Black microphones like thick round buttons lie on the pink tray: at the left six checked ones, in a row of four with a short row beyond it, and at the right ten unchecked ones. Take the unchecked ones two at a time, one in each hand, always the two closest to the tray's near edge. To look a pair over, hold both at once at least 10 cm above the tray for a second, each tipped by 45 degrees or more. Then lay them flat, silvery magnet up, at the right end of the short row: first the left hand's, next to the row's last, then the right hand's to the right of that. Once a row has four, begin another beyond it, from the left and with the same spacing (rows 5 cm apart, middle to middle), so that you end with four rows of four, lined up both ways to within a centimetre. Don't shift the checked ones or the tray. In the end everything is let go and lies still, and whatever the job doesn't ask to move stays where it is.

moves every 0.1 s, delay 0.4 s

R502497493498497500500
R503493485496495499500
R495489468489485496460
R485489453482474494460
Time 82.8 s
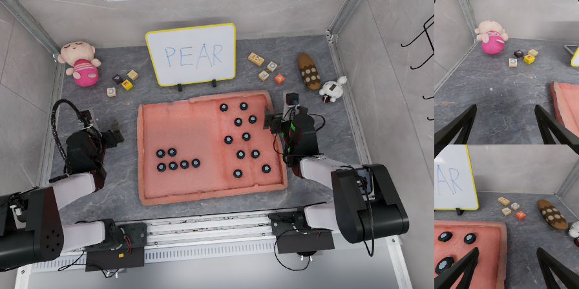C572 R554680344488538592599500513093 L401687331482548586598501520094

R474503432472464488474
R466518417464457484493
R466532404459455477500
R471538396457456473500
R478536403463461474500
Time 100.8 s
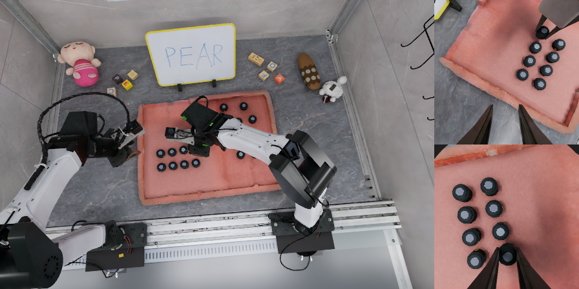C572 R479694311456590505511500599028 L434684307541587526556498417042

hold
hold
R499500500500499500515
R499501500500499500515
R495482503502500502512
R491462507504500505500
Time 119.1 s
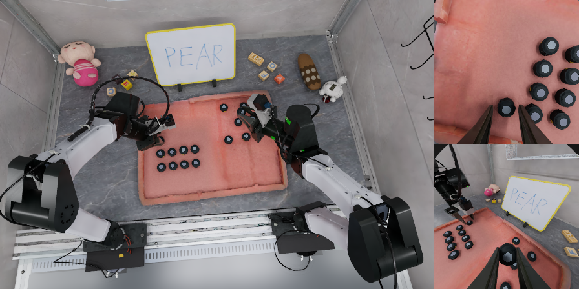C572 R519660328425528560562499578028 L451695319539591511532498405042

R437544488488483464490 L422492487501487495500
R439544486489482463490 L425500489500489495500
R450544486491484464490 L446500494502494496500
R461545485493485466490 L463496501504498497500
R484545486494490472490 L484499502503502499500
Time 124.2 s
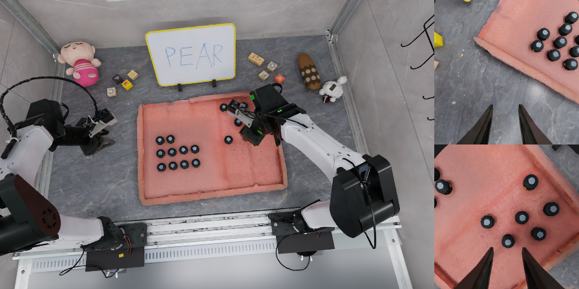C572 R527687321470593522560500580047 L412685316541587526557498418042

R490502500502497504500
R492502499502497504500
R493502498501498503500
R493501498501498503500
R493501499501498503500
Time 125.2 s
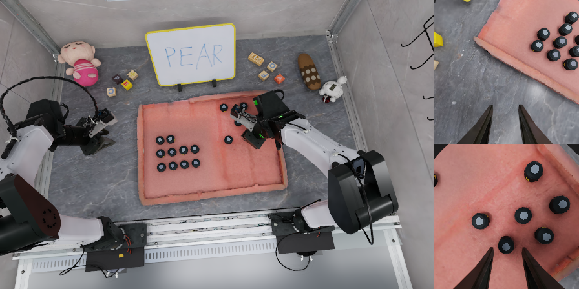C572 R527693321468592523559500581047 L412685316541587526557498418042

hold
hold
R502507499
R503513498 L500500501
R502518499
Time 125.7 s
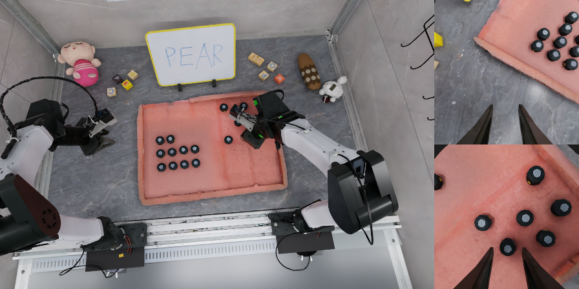C572 R526692321466591523558501581047 L412685316541587526557498418042

R501518501
R499510504
R499505505
R501505502501501499493 L503499501500501500500
R502505501500501499493 L507499501500502500500
R502505499499501499492 L518493502502502500500
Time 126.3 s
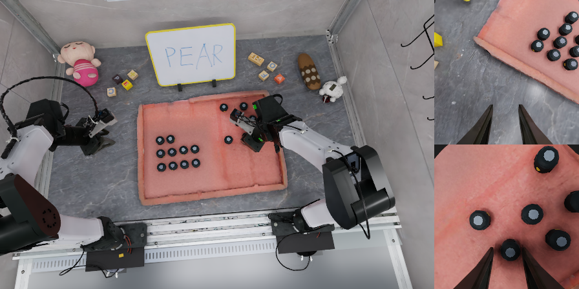C572 R527698320466592522558502581047 L412685316541587526557498418042

R502505498499501499495 L528487503504502501500
R503505498499501499481 L546484502503501501500
R503505497498501498483 L559481502503500502500
R503505495497501498491 L569476508504498501500
R502505495497501498493 L571474513505496501500
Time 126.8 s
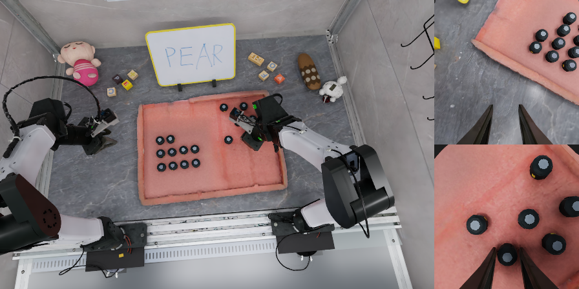C572 R526698322465590524558500581037 L415685317542587525554498416042

R500490500500501500493 L570482512502494501506
R498475505503500501492 L570489512500493501506
R501466507503502501490 L570490514501492500500
R504458509504503502490 L571493515501492500500
R509456510509504507490 L572494515502492500500
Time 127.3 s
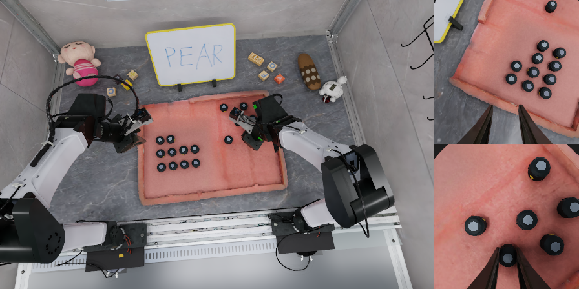C572 R526698322465590525558499581028 L442681316542588521547499412044

R513459509513504513490 L574493516503493500500
R521454511520504523490 L575495516503493499500
R523447515527504531490 L576497515503493499500
R522434523536503537490 L574500512503494500500
R519422529543501540490 L573501510502494500500
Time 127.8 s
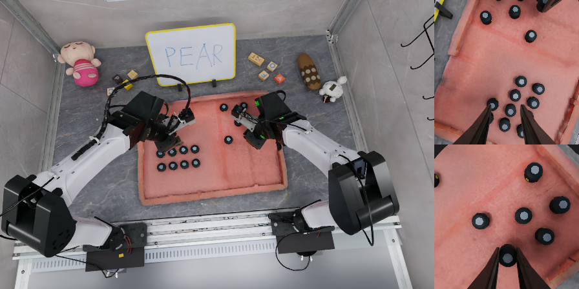C572 R528693321466591524559501581028 L469681315540590517545497411047

R516423530544499539490 L563502509502494500500
R515427528543499537490 L552504508502495500500
R508434522537497529490 L529513505501495501500
R504438518533496521490 L512521503500495501500
R496444513526494512490 L500517507501495501500
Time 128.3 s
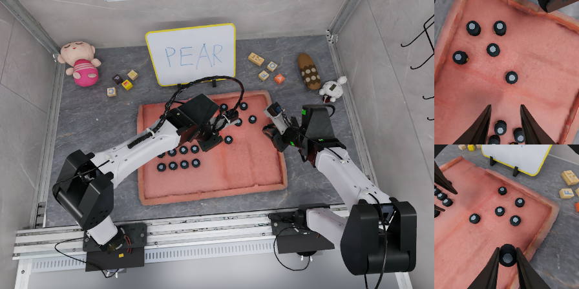C572 R543681323444564552572506570028 L503685316537591517545498411048

R492454508521494507490 L497512512502495500500
R493465504515495503490 L498506512503496499500
R496473503512497502490 L500502510503497499500
R498478503509498501490 L500501508503497499500
R498480503509499500490 L500500508502497499500
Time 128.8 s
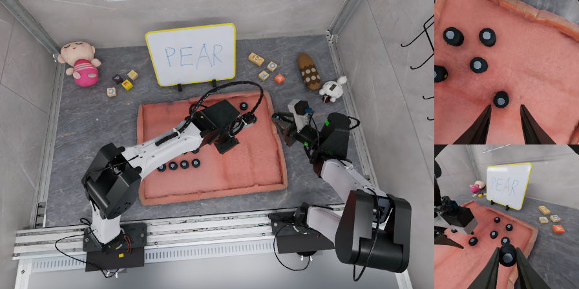C572 R548670329432528567572508569028 L512692316534593516548498412048

R499481503508499500490 L500500508502497499500
R499481503508499500490 L500500507502498499500
R499483502507499500490 L500500506
R499485502506499499490 L500501504
R499488502505499499490 L499501502
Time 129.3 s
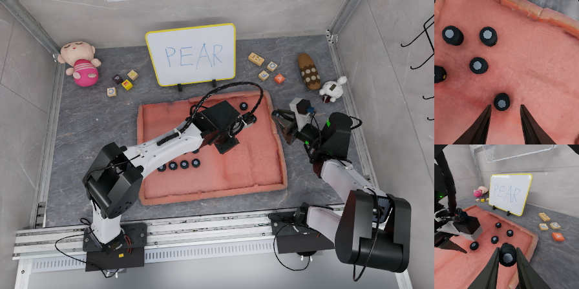C572 R547667330430523567570507571028 L512693317534592517549498413048

R500493502
R500496502
R500498502
hold
hold
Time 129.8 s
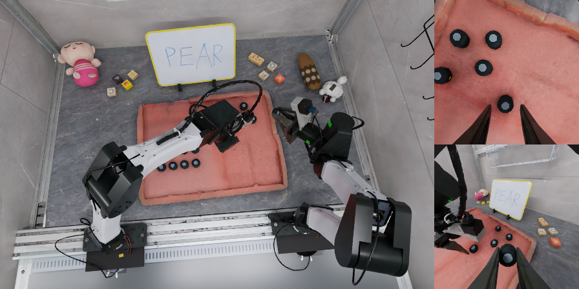C572 R547663330429519568569503572028 L512693318535592520550499413048

hold
hold
hold
L500506500
L501512500
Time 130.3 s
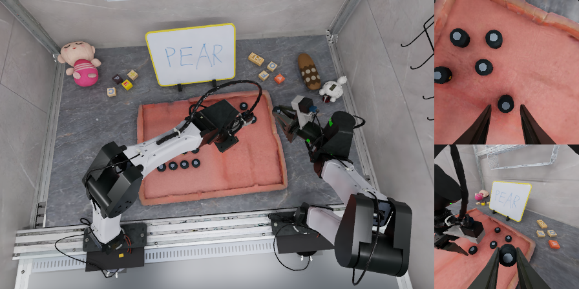C572 R547662330429518568569501572028 L512693318535592520550499413048

L501518500
L501520501
L502512502
L503504503
L501504501500500500492
L500504500500500500492
L500504499500500500491
L500504498499500500495
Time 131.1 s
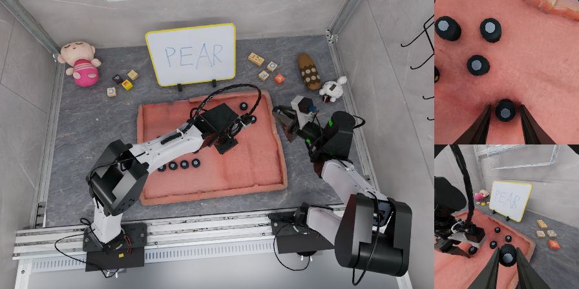C572 R546662330429518568569501572028 L512698318534592519550499413048

L500504497499500501482
L500504496498501501484
L500504496498501501491
L499504496498500501493
L503486499500500499493
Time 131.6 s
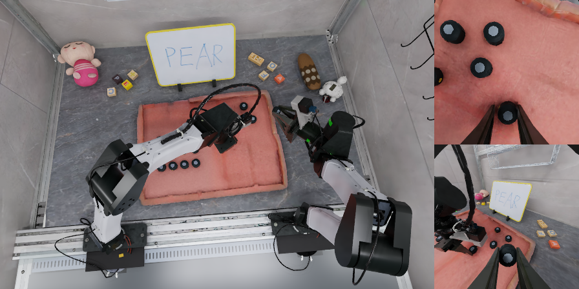C572 R546662330429518568569501572028 L512698319535591521551501414033

L506468503502500496493
L504458504502500496490
L504449505503500496490
R500495500502502500490 L500447503507500489490
R499491500503502499490 L495448501510500483490
R494491500503502499490 L485440501518499471490
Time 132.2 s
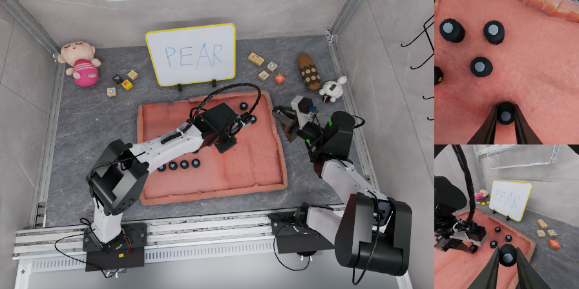C572 R546662330429518568569501572028 L512698319534592520551500414028

R491492499503502500490 L481429510525498461490
R487495499502502500490 L482417518533497453490
R487497499501503501490 L488405525539497447490
R487497498501504501490 L493400526541498447490
R489497498501504502490 L493399523541499448490
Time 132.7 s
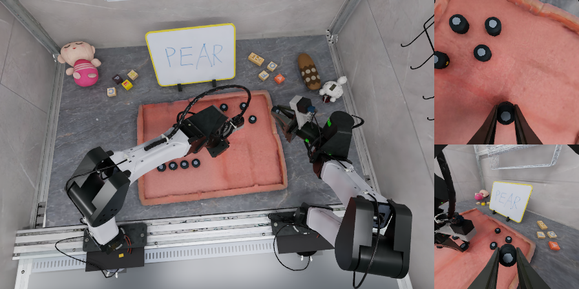C572 R546661330429518568569500572028 L507693314539590519551496414028

R493503499499504502490 L498413521535500458490
R497509501497504501490 L501427516529501467490
R500508500497503501490 L505437513524500477490
R500507498498501502490 L504450511518499485490
R501504497 L502461509513499490490
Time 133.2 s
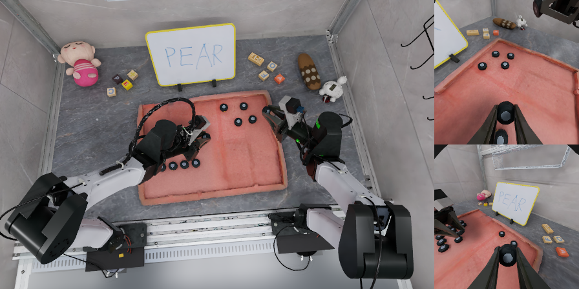C572 R538661330428518567568499573028 L493680317573551546556493417028

R501504497 L501467507511499492490
R501503497 L501471506509499494490
R501502497 L500473506509499494490
R501502497 L500475505508499495490
R501503496 L500475505508499495490
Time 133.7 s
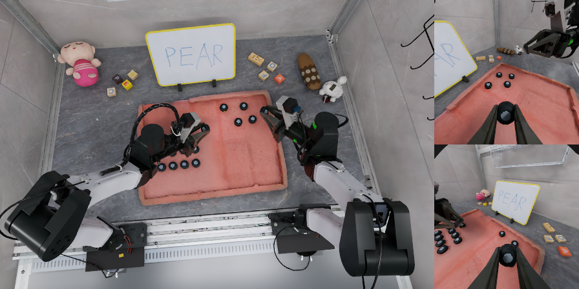C572 R537662330429519568569500572028 L493670319581529552555495417028

R501502497 L500478504507499496490
L500481504506499496490
L500484503504499497490
L500487502503499498490
L500491501
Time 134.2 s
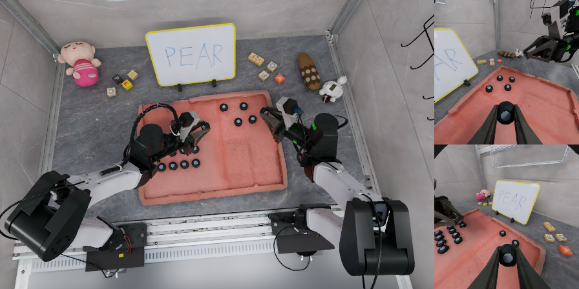C572 R537663330429519568569501572028 L493668320581525553555497417028

L500495502
L500499502
hold
hold
hold
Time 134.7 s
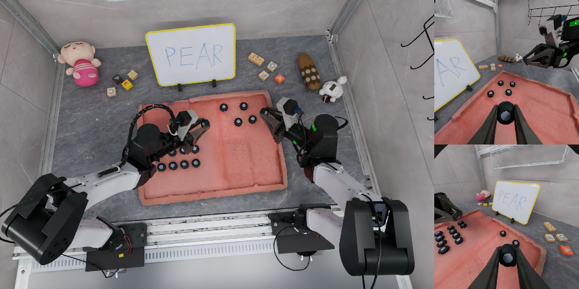C572 R537663329429518568569501572028 L493664321582520554556499417028

hold
hold
L500502500
L500503500
L500503500
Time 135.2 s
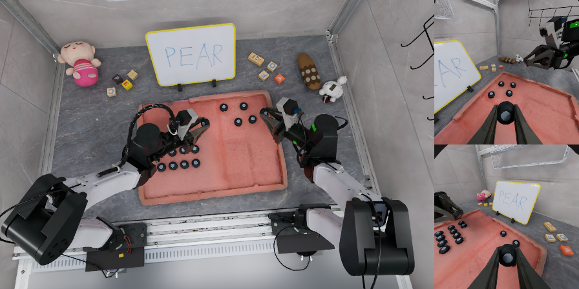C572 R537663329429518568569501572028 L493663321581519555556499417028

L500502500
L499494501500503502490
L498486502500505504490
L490497501495509513490
L483512497490513522490
L476543493481516533490
L472569488474519541490
L468580482471520547490
L463584478471520550490
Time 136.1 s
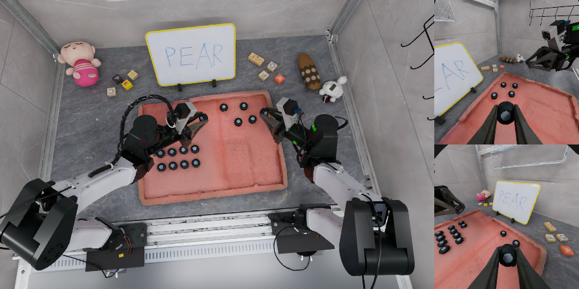C572 R537663329429518568569501572028 L491659324581524553555501416028

L465578471474520547490
L468568468478520543490
L469562469482515533490
L470558472485510524490
L478550476489506515490
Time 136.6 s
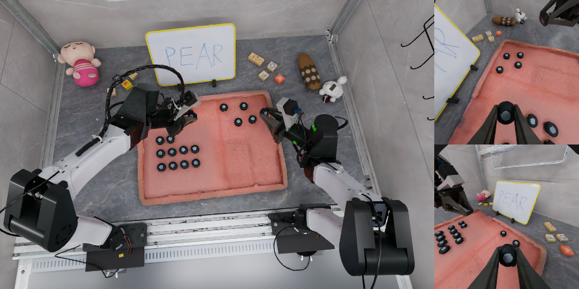C572 R537663329429518568569501572028 L482673329566568532540505408028

L486544481492505509490
L492537483493504505490
L495530487495503503490
L497522489496502502490
L497518490496502502490
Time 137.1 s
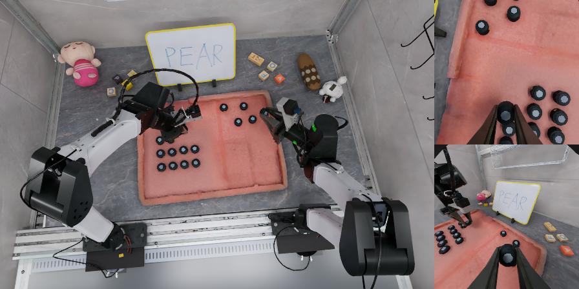C572 R537663329429518568569501572028 L473688325544589515528502404028

L497517489495502502490
L497517488495502502490
L497517488494502502490
L497517488494502502490
L497515488495502502490
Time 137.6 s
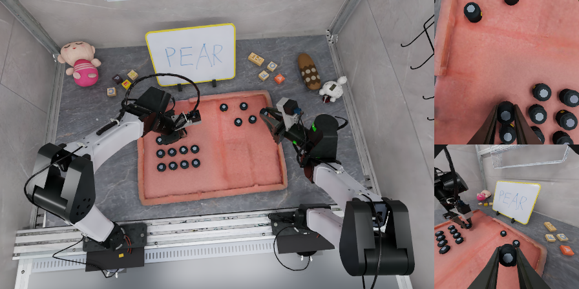C572 R537663329429518568569501572028 L472694324541590513526502404028

L498510490496502501490
L499503494
L501500498
L501499498
hold
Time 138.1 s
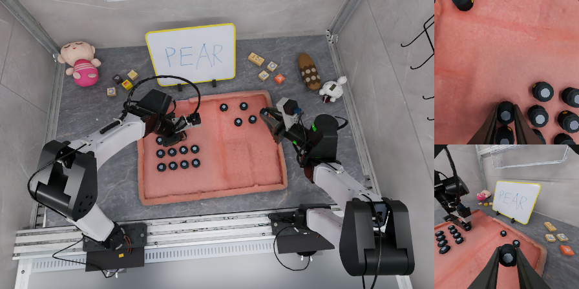C572 R537663329429518568569501572028 L471697322540591510525500403028

hold
hold
hold
hold
hold
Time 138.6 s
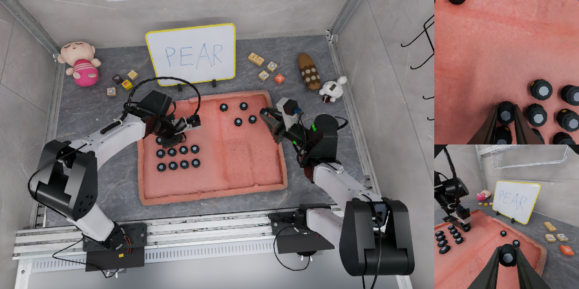C572 R537663329429518568569501572028 L471698321539592508524498403028

hold
L501499502
R498496504500501499490 L500499502501499500516
R497492508500501498490 L501499502501499500516
R483499506496496493490 L502483507504499499512
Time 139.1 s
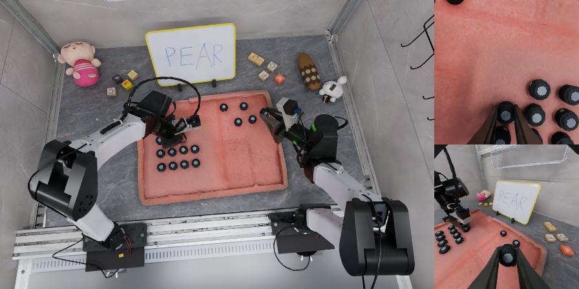C572 R537663329429518568569501572028 L471698320540592507524497403028

R467505504493490487490 L504466512506499498500
R445519498487482478490 L502455511506499498500
R433535494482478471490 L501448508506499498500
R427549491479476464490 L484459495502497498500
R429556487479476459490 L469472485499495498500
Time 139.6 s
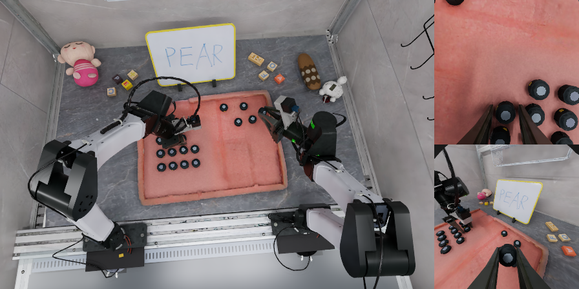C572 R534662330427522565567501574028 L471697320540591507524497403042

R432557485483476456490 L442482483498490497500
R435556483486475454490 L423487483499487496500
R446553482490476456490 L417490485501486495500
R457551482493478459490 L421492488503487495500
R481547484495485467490 L445496490505492495500
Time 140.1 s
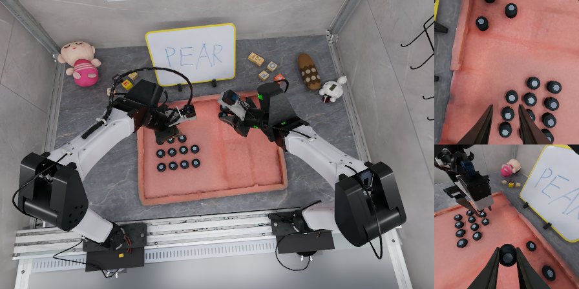C572 R501670329423556531536499593028 L467684323542590513528500404042

R496542488497490475490 L464499493505497496500
R510541488496495483490 L484504494502501498500
R511540490496497490490 L495507496500502500500
R508532494497498494490 L500507496
R506528496498499495490 L500507496
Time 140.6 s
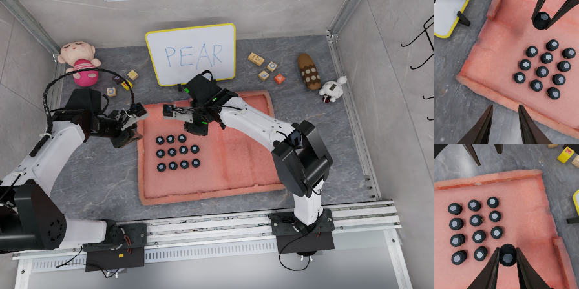C572 R475683326446584506507497600028 L435682320542588522550498413042

R503519500499499497490 L500506496
R502514501 L500505496
R502512501 L500505496
R502512500 L500504497
R503513499499499497490 L500502499
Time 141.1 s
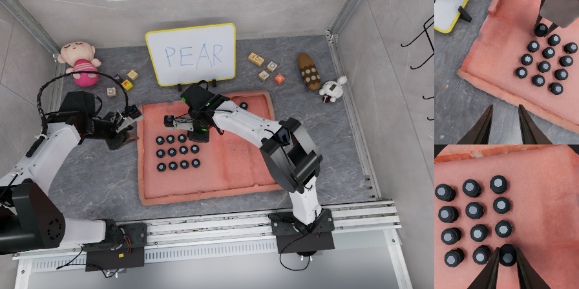C572 R478694321457590500503501600028 L432683319543587523550498413042

R503513499499499497490
R502511499
R502507499
R501503500
hold
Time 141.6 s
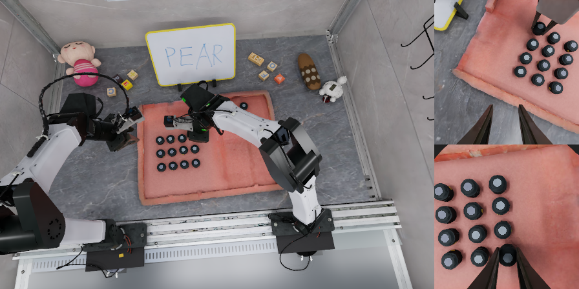C572 R478695322457590500503501600028 L432684318544587522549497413042

hold
R500500500500500500516
R500501500500500500516
R497482503502500502511
R494463506504500504500
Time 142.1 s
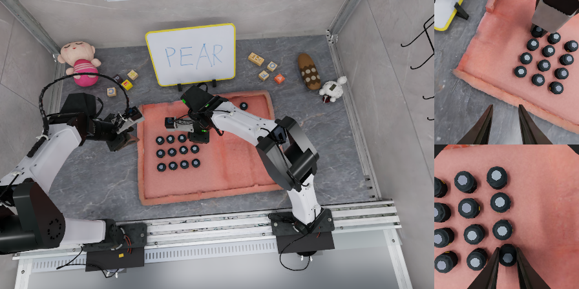C572 R478698322459591499502502600028 L432684318543587522549498413042

R495451506504500504500
R496441505504501504500
R517451508503506502500
R537465512502512500500
R561476517501520499505
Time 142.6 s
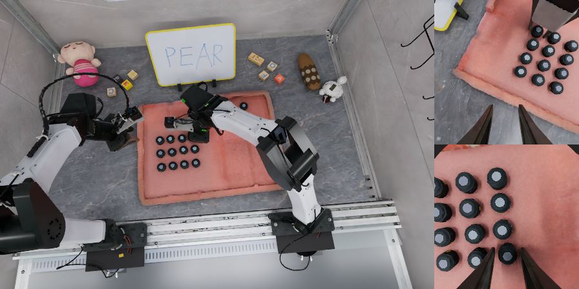C572 R478696322459591500502501600042 L432684318543587522549498413042

R577481521500526499505
R582482523501530500500
R580480526503531502500
R578485528504532503500
R577491528504532503500
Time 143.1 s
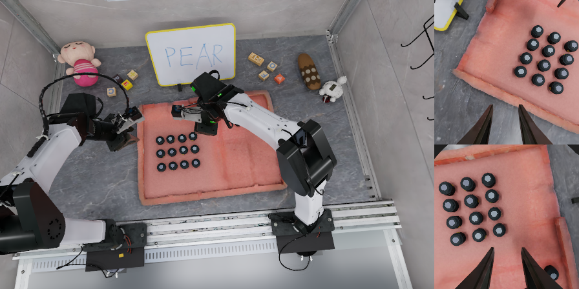C572 R485685326459591505510499600044 L432684318543587522549498413042

R566499525504527503500
R554503521504523502500
R530511514503514503500
R512517508501508503500
R497513504501503503500
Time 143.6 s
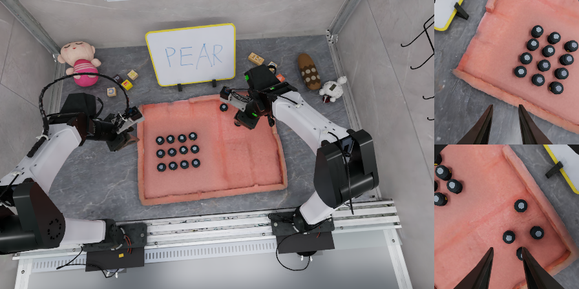C572 R524685335467592520552500586047 L432684318543587522549498413042

R490510503501501503500
R490504502501500503500
R491499501502500503500
R493498501501501503500
R494498500501501503500
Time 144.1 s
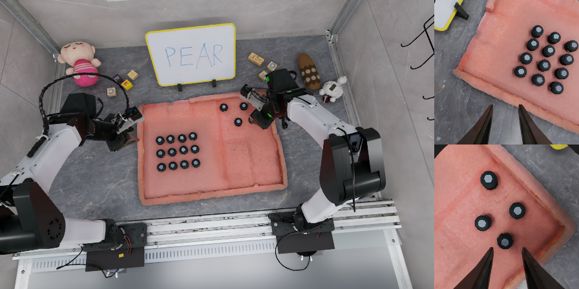C572 R536692338471593524564500577047 L432684318543587522549498413042

R495497501
R495497500
R495497500
R496497500
R497497500
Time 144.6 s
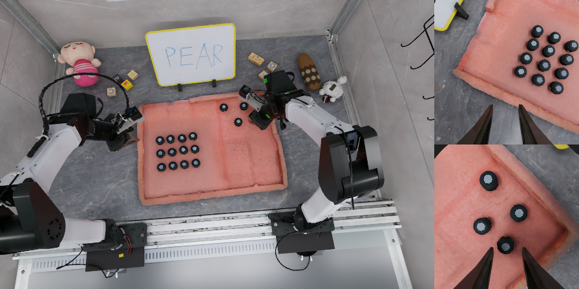C572 R535693338470592525564500577047 L432684318543587522549498413042

R498497500
R499497500
R500498500
R500498500
R500498500
